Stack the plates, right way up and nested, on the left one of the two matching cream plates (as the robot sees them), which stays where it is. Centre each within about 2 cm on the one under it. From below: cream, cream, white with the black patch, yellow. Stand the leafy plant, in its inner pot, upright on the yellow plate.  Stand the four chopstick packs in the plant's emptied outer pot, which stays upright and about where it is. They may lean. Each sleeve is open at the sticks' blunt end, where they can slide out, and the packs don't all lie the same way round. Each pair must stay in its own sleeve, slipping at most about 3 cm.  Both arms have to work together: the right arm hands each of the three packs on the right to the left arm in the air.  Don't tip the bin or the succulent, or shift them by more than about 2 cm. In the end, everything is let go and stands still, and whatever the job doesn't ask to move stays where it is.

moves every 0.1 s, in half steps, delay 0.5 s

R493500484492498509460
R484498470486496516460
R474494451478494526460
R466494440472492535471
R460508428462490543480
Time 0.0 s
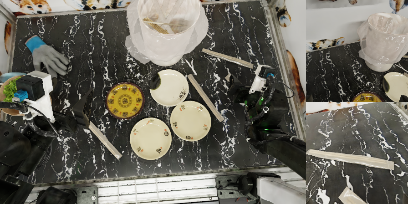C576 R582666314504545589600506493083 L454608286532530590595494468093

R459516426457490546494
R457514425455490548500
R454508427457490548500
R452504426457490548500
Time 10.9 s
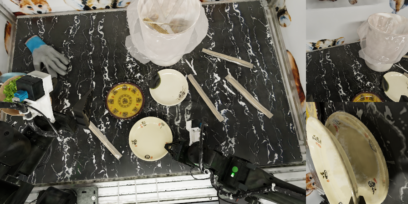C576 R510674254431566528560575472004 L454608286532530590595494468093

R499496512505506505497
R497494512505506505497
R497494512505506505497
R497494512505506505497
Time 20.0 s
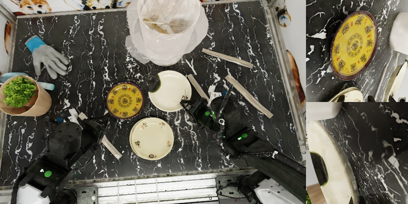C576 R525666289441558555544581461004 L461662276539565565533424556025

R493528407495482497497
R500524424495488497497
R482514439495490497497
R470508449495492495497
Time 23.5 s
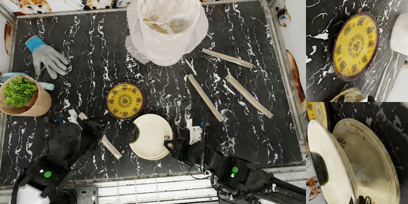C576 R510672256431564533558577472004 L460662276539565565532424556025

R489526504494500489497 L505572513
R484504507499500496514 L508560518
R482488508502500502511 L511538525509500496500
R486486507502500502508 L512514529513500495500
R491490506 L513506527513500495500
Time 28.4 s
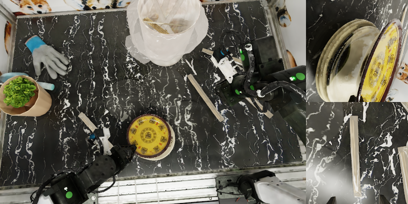C576 R552644297485595528585498553044 L485669252559565548549424542004

R506500483490498500500 L512486509508498493497
R506500483490498500500 L510484508507498495497
R505500485490500500500 L509488506505500495497
R503502488492500500500 L507488506
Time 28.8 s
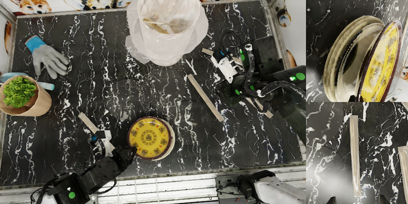C576 R552644297485595528585498553044 L484672252559566547550425542004

R500504490494500501500 L509488506
R498504491 L509488504
R497502493 L509488504
R497502495 L509488504
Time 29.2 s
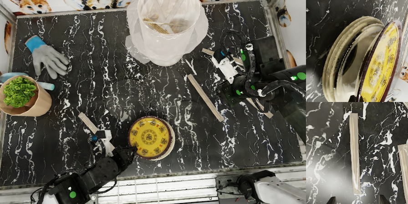C576 R553644296486595526585498553044 L485671252559564548549424542004

R497502495 L509488504
R497502495 L509488504
R497502495 L509490504
R497502495 L508492502
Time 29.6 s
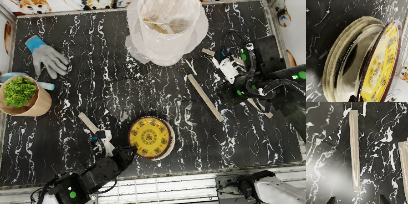C576 R554644296486596525585498553044 L485671252559564548549423542004

R497502495 L506494501
R497502495 L504496501
R497502495 L502496502
R497502497 L502496500
L502496500
L504498501
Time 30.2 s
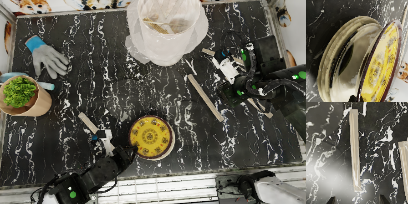C576 R554644296486596525585498553044 L486670252560563549548422541004

L502496500
L502496500
L502496500
hold
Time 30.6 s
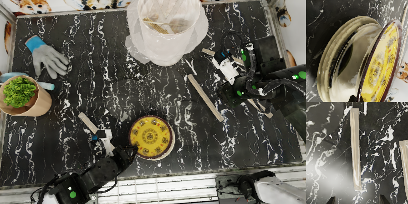C576 R553645295486596524585499553044 L486670252560563549548422541004

hold
hold
L502508498499500506497
L503518497496500509497
L505526497493498513497
L504524499491498512497
L507508504494496507514
L505498505498496502511
L502500502498496502509
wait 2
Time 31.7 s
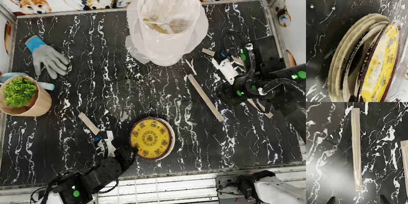C576 R553645295486596524585499553044 L486675251557568546553427543005

hold
L491490494
L482480488
L473468482
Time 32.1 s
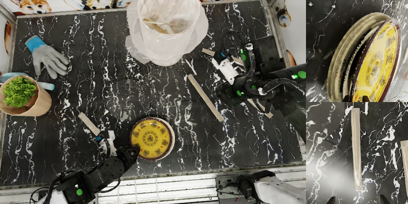C576 R553645295486596524585499553044 L486675251557568546553427543015

L464468478
L446476486495498515540
L429482497493500523540
L412490510491500531540
L403498512488504536538
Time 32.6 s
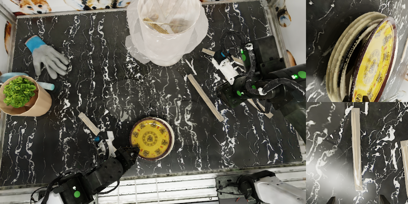C576 R553645295486596524585499553044 L485671250558566547551425543015

L405504506483508539529
L434510492485514532511
L439508489484516529500
L434506492484516529500
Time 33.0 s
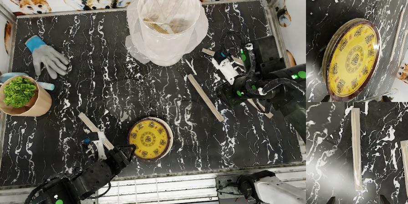C576 R553645295486596524585499553044 L478662253555566551550425543063

L419492505485512532500
L439492499489514524500
L442494496487516524500
L438496495484516525500
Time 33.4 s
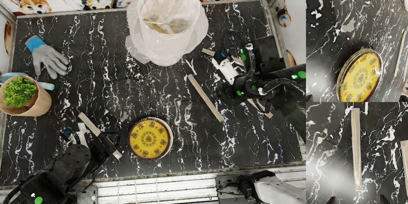C576 R553645295486596524585499553044 L465660258544575550559434547092

L425488505486512528500
L445490499488514520500
L445490499488514520500
L441488500487514522500
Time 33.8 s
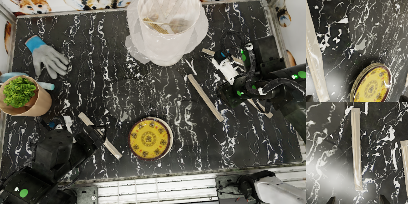C576 R553645295486596524585499553044 L455657262535579549565441548092

L428482509489510524500
L446486503490512518500
L445488500488512520500
L438486503487510522500
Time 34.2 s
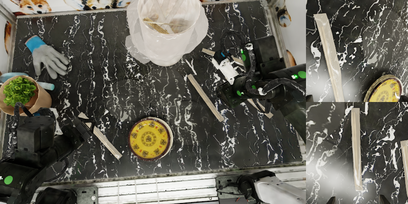C576 R553645295486596524585499553044 L444654266525585546572452550092

L424480510487506524500
L440486504490506520500
L440486504490508520500
L438488503487508522500
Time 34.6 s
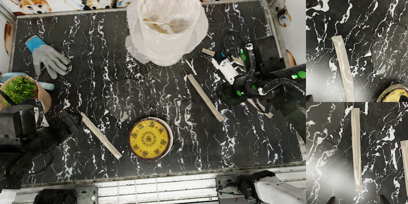C576 R553645295486596524585499553044 L434651270517588545577460550092

L424480512487504524500
L440486506488504520500
L440486506488504520500
L436486505488504520500
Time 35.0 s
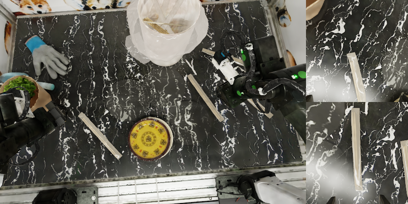C576 R553645295486596524585499553044 L422646275506590543581470550092

L430482510488504520500
L444486504488504518500
L455490499489504514500
L462494496489504512500
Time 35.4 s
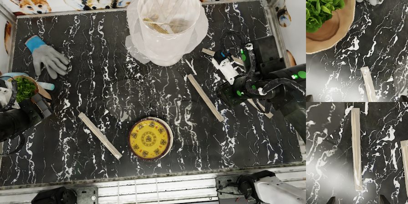C576 R553645295486596524585499553044 L412643280496591541584480550092

L462496496490502510500
L468498495490500508500
L475498495491500506500
L484500490491500504500
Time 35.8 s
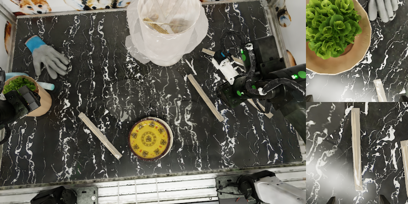C576 R553645295486596524585499553044 L404640284489591540586488550092

L484500490491500502500
L484502490491500502500
L481502492491500502500
L481502492491500502500
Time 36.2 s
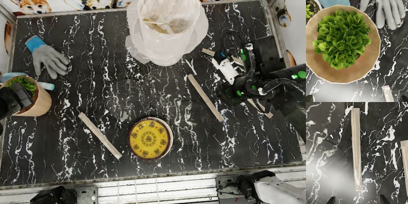C576 R553645295486596524585499553044 L399638286484590539586494550092

L484502490491500502500
L488502489492500500500
L494504489492500500500
L497506487492500498500
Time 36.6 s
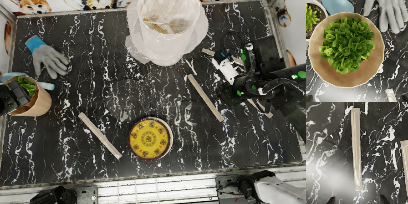C576 R553645295486596524585499553044 L396637286481590539587496550092

L499508485492500498500
L499508485493500496500
L499508485493500496500
L499508485493500496500
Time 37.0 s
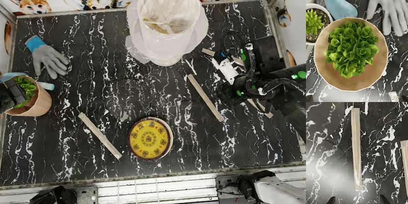C576 R553645295486596524585499553044 L394637287480590539587498550092

L499508485493500496500
L501508486493500496500
L501506488493500496500
L504504493
L503502497
L501502496
L501502496
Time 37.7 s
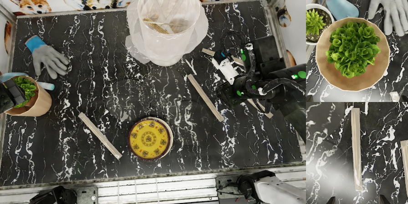C576 R553645295486596524585499553044 L394637286480591537586499550092

L503502497
L503502497
hold
hold
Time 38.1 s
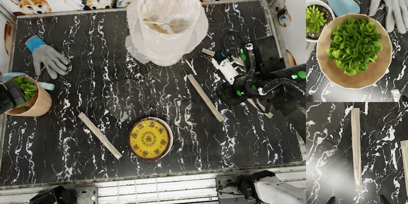C576 R553645295486596524585499553044 L394638286480591536587499550092

hold
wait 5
L494512509498502500500
L486522517497504497500
L477540530495508497500
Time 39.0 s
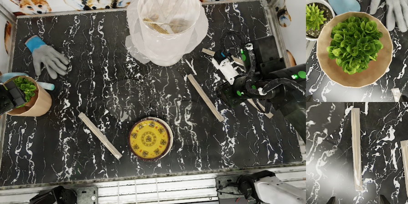C576 R553645295486596524585499553044 L394638285481592535587499550092

L471550541495510497500
L470550547497512497500
L469548549498512498500
L477536542502510500500
L482530535504508501500
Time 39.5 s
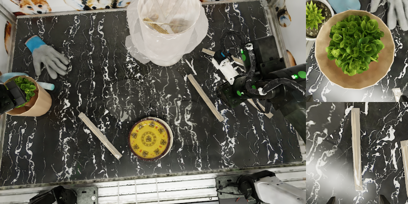C576 R553645295486596524585499553044 L392643287483594531587500549092

L488524526505506503500
L491526523505504503500
L492534519
L495542513
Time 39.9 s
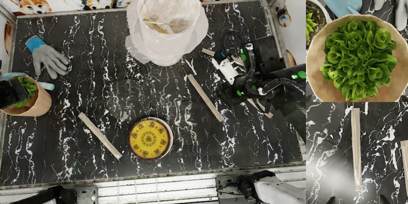C576 R553645295486596524585499553044 L388651291487595527589500546092

L496550507
L496550507
L496546507
L496544507
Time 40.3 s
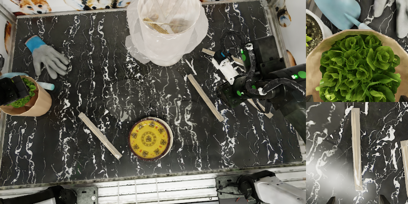C576 R553645295486596524585499553044 L387653295486594530590500544092

L499534504
L500524502
L500516500500500498495
L502516498500500498495
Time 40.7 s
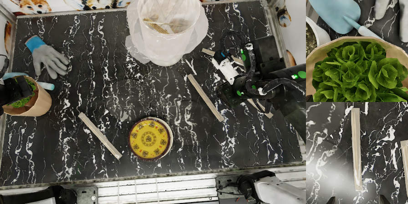C576 R553645295486596524585499553044 L386659296486595529590500544092

L503516497500500498490
L503516497500500500490
L503516495498500500490
L504518493498500500490
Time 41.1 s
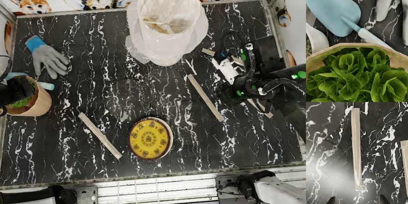C576 R553645295486596524585499553044 L385661297486594530590500544090

L504516493498500500490
L504516493498500500495
L504516493498500500495
L504500493498500500495
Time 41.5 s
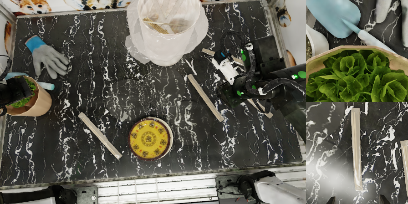C576 R553645295486596524585499553044 L385661298486594530590499544079

L506482491500500500505
L506446489
L507412485502500500500
L507376487505500503500
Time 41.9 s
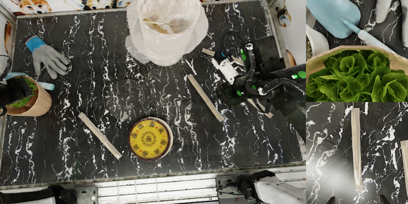C576 R553645295486596524585499553044 L385661298486594530590499544079

L507358487511500504500
L510356484511500504500
L513364478507500504500
L531378470504502501500
L549386463502504500500
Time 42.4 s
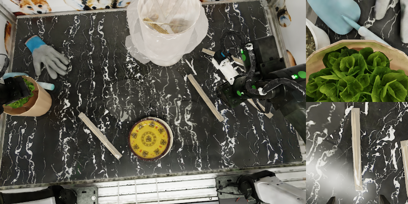C576 R553645295486596524585499553044 L385651297486594530590499544079

L575422457500506500500
L592450454498506500500
L600470454498506500500
L565486463
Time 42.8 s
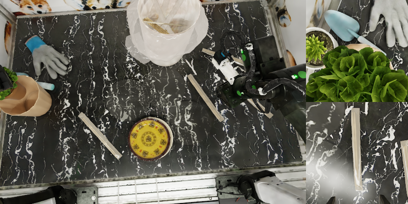C576 R553645295486596524585499553044 L385633297484592535590499544079

L558496465498500502500
L562500466
L577500463500500502500
L561492472
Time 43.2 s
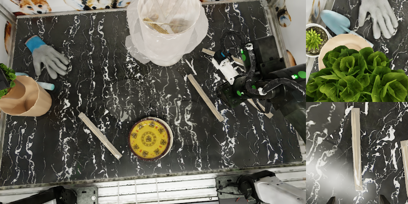C576 R553645295486596524585499553044 L398623293487592536592498538079

L555494471503498503500
L557500471502496502500
L573506466501500504500
L554500475
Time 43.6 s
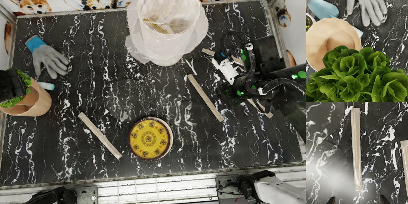C576 R553645295486596524585500553044 L411624288489593534594499533079

L549502472503496503500
L553506472503494503500
L568512468501498504500
L550506476
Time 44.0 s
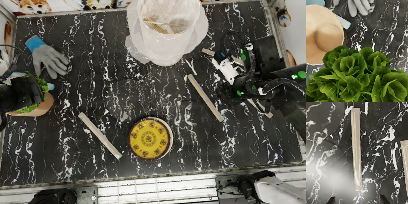C576 R553645295486596524585500553044 L421625285490594534595499531079

L546506475503494503500
L549508474503494503500
L566512469503498505500
L546506475
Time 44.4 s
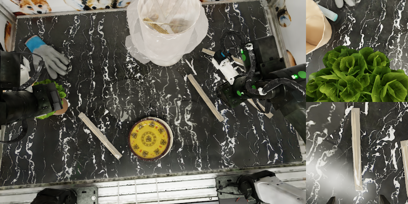C576 R553645295486596524585500553044 L432627281492594534596499527079

L541506478503494503500
L546512477503494505500
L563516473503498505500
L546516477501496504500
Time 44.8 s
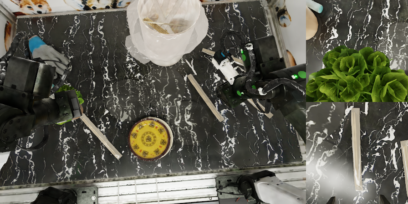C576 R553645295486596524585500553044 L445629277494594533597499522079

L543518482501494506500
L546518483503494507500
L564520479503498507500
L546514483503498505500
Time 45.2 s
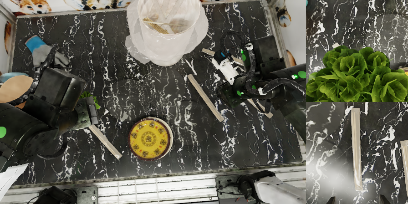C576 R553645295486596524585500553044 L454630274495594534598498520079

L546510487505494503500
L553506489505496503500
L570508486507498504500
L553502491508498502500
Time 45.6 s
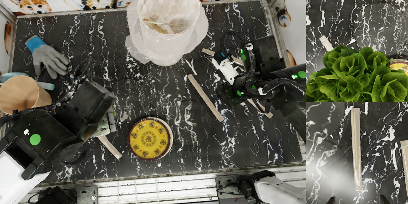C576 R553645295486596524585500553044 L466634270495595532599500516079

L551500492508496500500
L555498491508498500500
L572502489508500500500
L575510483508502502500
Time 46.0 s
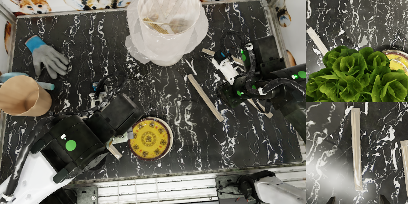C576 R553645295486596524585500553044 L474637267494595530599501515079

L566512487508500500500
L553508493508498500500
L531500500508496500500
L520502504510496500500
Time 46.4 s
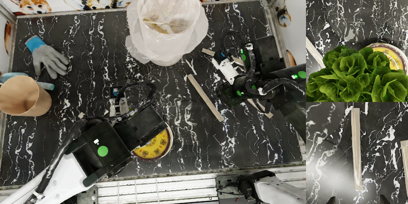C576 R553645295486596524585500553044 L486640263496595530599501512079

L511508504510496500500
L512514503510498502500
L508520500507500504500
L504522501507498506500
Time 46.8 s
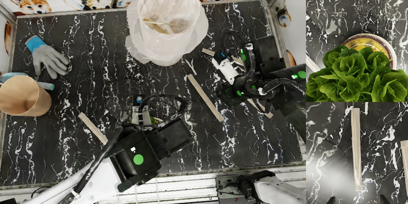C576 R553645295486596524585500553044 L494643261496596529599501510079

L498522502505498507500
L495520503507498506500
L494522501507498506500
L492520500507498506500
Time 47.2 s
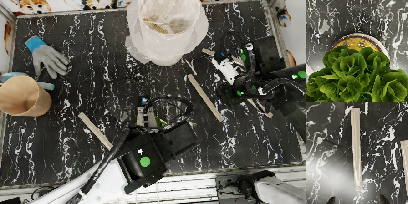C576 R553645295486596524585500553044 L497644261498595531599498510079

L493512503507498506500
L493504503507498506500
L493502503507500506500
L491502502507500506500
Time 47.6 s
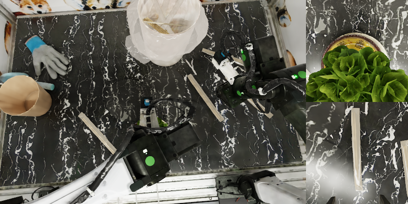C576 R553645295486596524585500553044 L498647261498595531599499511079

L491502502507500506500
L489502502507500508500
L488502499505500507500
L488502499505500507500
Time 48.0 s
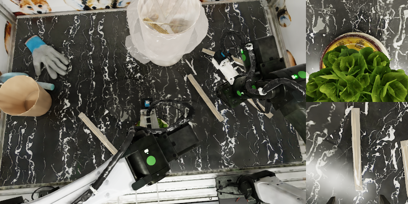C576 R553645295486596524585500553044 L498649261498595531599498511079

L488502499505500507500
L488502499507500508500
L488502499505500507500
L490502500505500507500
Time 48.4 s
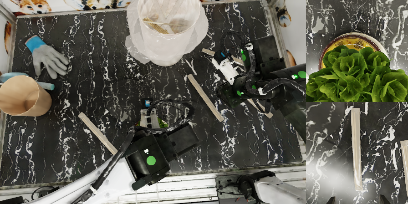C576 R553645295486596524585500553044 L498649261499595531599498511079

L490500500505498505500
L490500500505498505500
L490500500505498505500
L492500500505500505500
L492500500505500505500
L492500500503500505500
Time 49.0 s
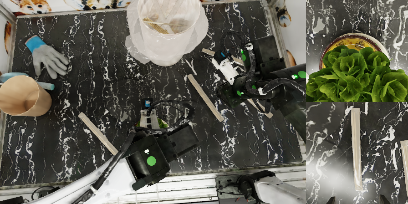C576 R553645295486596524585500553044 L498649261498595532599499511079

L492500500503500505500
L492500500503500505500
L492500500503500505500
L492500500503500505500
L492500500503500505500
L492500498
L493500496
L495500497
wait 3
L498508500500498500490
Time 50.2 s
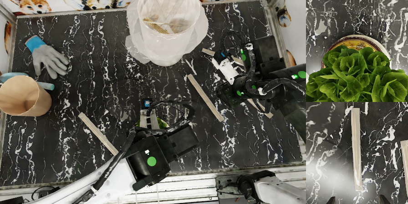C576 R553645295486596524585500553044 L497649261496594533599500511079

L500516500
L500526500
L505528503
L509530504
L513528505504500493490
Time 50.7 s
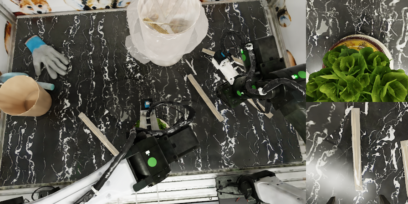C576 R553645295486596524585500553044 L497649261495594533599501511079

L515524507504500493490
L515522507504500493490
L515514505503500495490
L510510502
